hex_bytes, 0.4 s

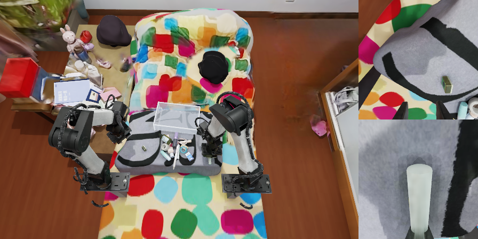R 161 1111 358, 1 99 -13, 100 -1 -2, 9. L -290 996 411, -1 100 0, 73 1 69, 28. Camera 1132, 0 88 47, 100 1 0

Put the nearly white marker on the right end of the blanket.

80B7FB80080C7F280DFFF800800800800800800B26
